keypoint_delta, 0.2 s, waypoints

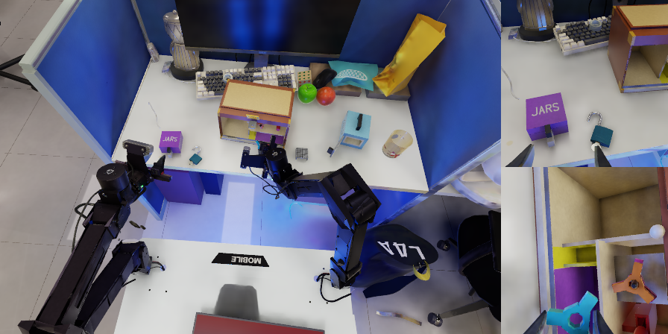R 55 833 539, -32 40 86, 15 -87 46, 27. L -271 709 422, 25 34 91, 96 -1 -27, 41. Camera 908, 2 88 48, 100 -2 0

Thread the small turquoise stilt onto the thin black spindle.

R494505506503437532494447503 L500500500504501499495501501
